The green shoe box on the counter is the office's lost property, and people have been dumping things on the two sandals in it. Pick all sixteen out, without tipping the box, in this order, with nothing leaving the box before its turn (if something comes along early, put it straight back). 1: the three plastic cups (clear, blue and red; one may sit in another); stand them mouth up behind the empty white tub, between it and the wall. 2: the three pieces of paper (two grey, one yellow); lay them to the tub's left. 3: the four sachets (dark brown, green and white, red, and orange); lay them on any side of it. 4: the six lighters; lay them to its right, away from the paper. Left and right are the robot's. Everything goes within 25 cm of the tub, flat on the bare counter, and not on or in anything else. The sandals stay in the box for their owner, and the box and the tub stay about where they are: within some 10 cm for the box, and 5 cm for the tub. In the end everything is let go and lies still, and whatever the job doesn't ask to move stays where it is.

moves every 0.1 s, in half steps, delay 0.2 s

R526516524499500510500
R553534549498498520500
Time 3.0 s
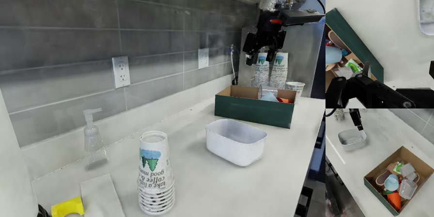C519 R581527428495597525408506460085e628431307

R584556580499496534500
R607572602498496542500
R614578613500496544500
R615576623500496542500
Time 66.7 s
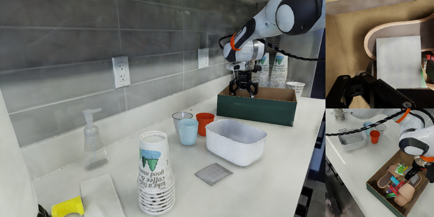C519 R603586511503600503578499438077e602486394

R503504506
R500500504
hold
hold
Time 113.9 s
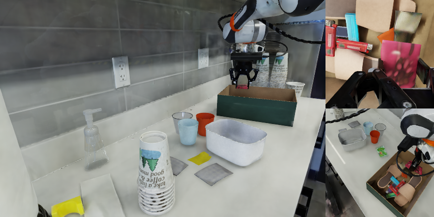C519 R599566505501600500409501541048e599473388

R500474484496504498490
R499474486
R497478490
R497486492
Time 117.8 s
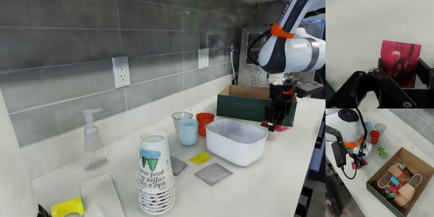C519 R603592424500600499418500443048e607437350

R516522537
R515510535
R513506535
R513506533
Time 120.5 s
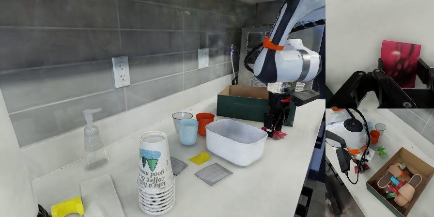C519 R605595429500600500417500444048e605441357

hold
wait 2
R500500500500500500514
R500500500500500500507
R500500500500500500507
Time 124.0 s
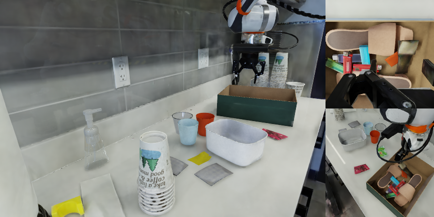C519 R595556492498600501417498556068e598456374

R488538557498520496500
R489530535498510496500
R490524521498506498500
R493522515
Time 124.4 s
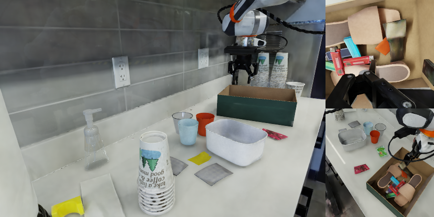C519 R595559501500600501425499566069e597466383

R495524511
R497522510
R497518508
R497510506
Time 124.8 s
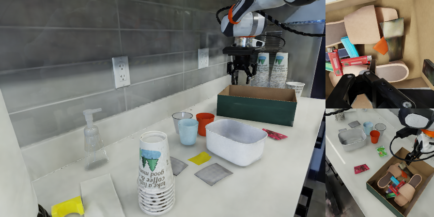C519 R594560502500600500426500567069e596469384

hold
R500494500
R500492498
R502494496
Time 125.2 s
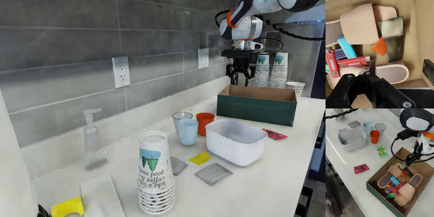C519 R594562503500600500426500568069e596471386

R500498496
R499498494
R499498494
R499498494
R499498494
R499498494
R508528503506490495500
R515556513513478491500
R522590524523466486500
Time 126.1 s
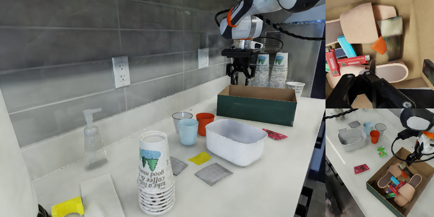C519 R594563504500600501426500567069e596471386

R527616529528456479500
R523622528522464482500
R516620523515476486500
R510594521509484491500
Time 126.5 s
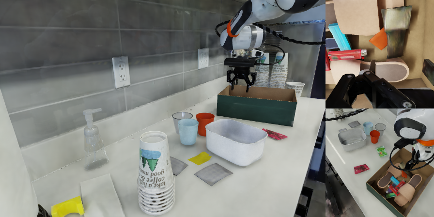C519 R597576507505599511417498556069e594473386

R506572523505488493500
R504544524506492495500
R502522524506492497500
R501510526506492497500
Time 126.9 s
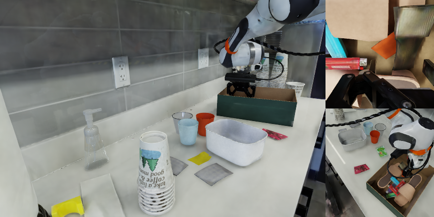C519 R599588506508599512415500553069e593477388

R498504524506492497500
R498506524506492497500
R498508522506492497500
R500508518504494498500
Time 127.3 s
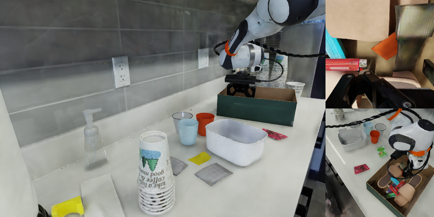C519 R598588508507599514415499552069e593479389

R503508514
R503506508
R502502504
hold
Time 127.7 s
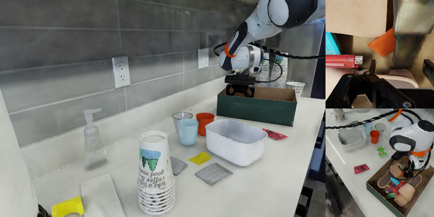C519 R599590510508599515413499550069e593480389

hold
R500496498
hold
R500498496
R500498496
R500498496
R500498496
R500498496
R500508498
R500520500
R500530502
R501538506
R503538510
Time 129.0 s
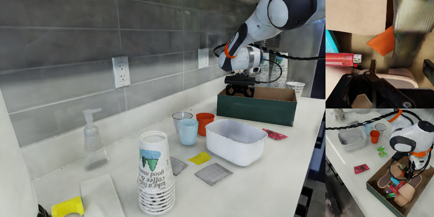C519 R598591510508599515413500550069e593481390

R501534514
R501524514
R499516514
R497506512502502502484
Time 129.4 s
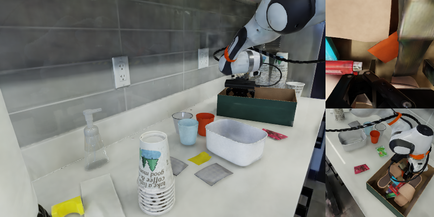C519 R599595509509599514413500550069e593483391

R497502510502502502484
R497500508502502502478
R499502506502502502488
R498504504502502502469
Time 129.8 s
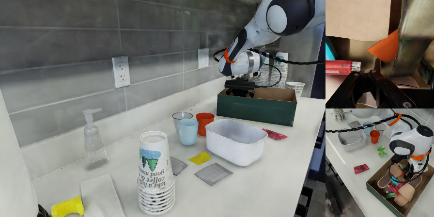C519 R599595510508599515413500550053e594484391

R500504502500502502476
R500506502500502502478
R500506502500502502482
R498508500500502502483
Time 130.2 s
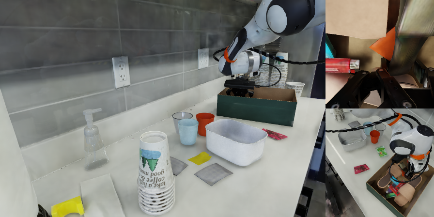C519 R599594511508598515413500550039e594484391

R498508500500502502484
R498508500500502502484
R498508500
R498508500
R498508500
R498508500
R491494491
R486480481
R490434479
R496388476
R504344476
R515318468
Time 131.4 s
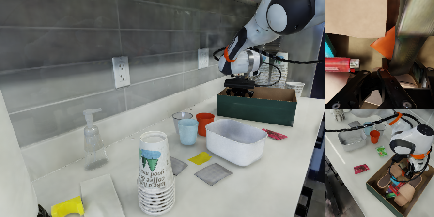C519 R598591511508598516413499550038e594481390

R518336462
R516368458494500499490
R512422459494500497490
R506464463494500497490
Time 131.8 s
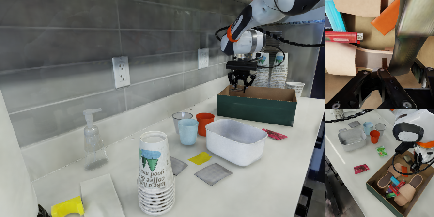C519 R599567512506598518414496550038e595471385

R505488469493500495490
R505496473495500494490
R506492475495500494490
R506488479495500494490
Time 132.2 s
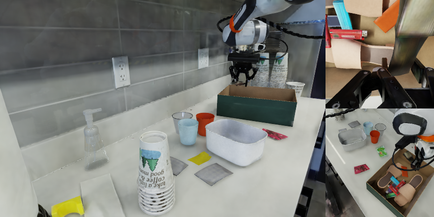C519 R600564510506598517414497550038e596467383

R504486481
R503488486
R501492490
R501496494
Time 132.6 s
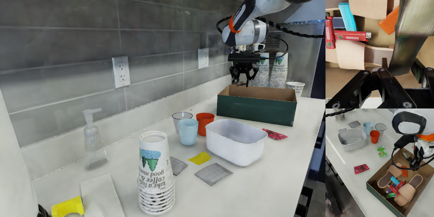C519 R600563508508598515413500550038e595466382

hold
hold
R498502502
R498502504
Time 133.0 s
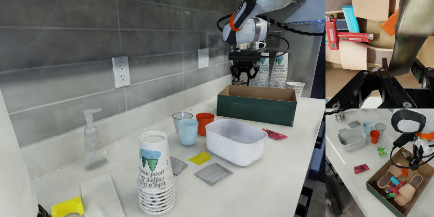C519 R601562507508599515414500550038e595465381

R498502504
R498502504
R498502504
R498502504
R498502504
R500502504
R491500465504502500490
R481500428504506498490
R468498377508510495490
R458492337508512495490
R453490310508514497490
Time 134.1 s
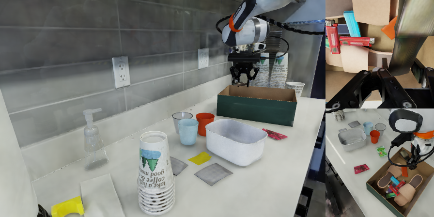C519 R599563501511598515415501553038e593461376

R454488294508514499490
R457490289508514501490
R459492289510512503490
R458492293510512503490
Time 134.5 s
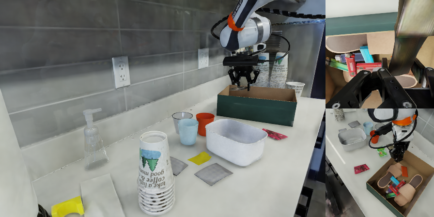C519 R591562474520596518420505560038e591446357

R454494296509512505490
R448494298509512507490
R446494302509512509490
R447496304507512511490
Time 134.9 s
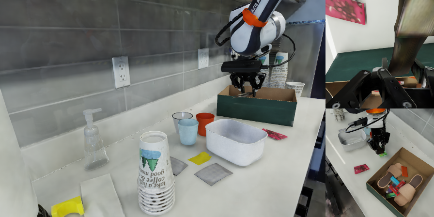C519 R586562450527594521424507565038e600436343

R451494306505514512490
R451492308503512510490
R453490312505512508490
R454492316504512504490
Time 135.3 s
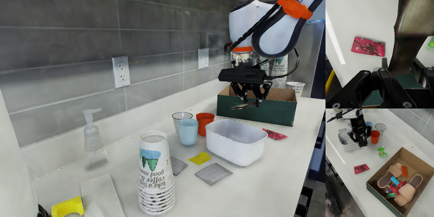C519 R577564418528593523429504570037e619431331

R458494319506512501490e585504441
R460494321506512501490
R462496323506514499490
R462500323504516500490
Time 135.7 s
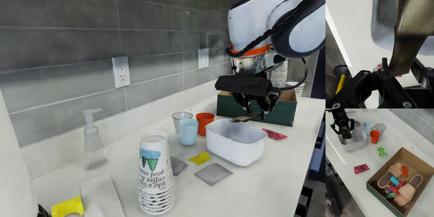C519 R571564395530592525432502573037e629430325

R460500323504516500490
R468542354502514500490
R477582388502514498490
R492616440500514498490
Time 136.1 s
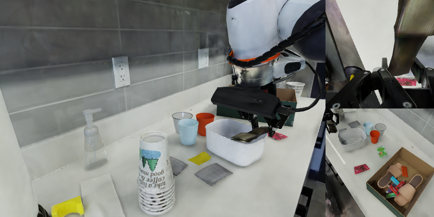C519 R564565369532590527437499577037e630430322

R496638480498514496490
R496630502498510496490
R496618517500506496490
R492590521
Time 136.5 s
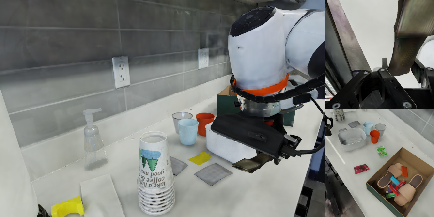C519 R565581360534590527441499580037e617430324

R490568519
R488542517
R485526515
R485514514
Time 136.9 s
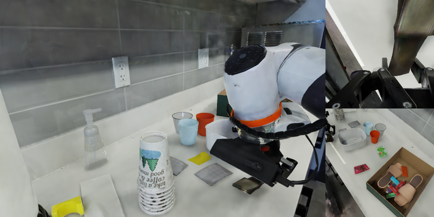C519 R565592361537589527441500581037e600432326

R487508511
R487508511
R489508509
R491506509
